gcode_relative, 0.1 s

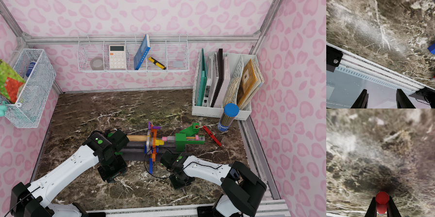R 132 -144 17, -10 -3 -99, 36 -93 0, 15. L 144 131 151, -21 -13 -97, 53 -85 0, 38. Camera -88 -45 979, 57 -3 -82, -5 -100 0

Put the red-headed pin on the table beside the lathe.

T1 G91 G1 X0.0 Y0.0 Z0.0 A0.0 B0.0 C0.0 S30.1
T2 G91 G1 X0.0 Y0.0 Z0.0 A0.0 B0.0 C0.0 S38.6
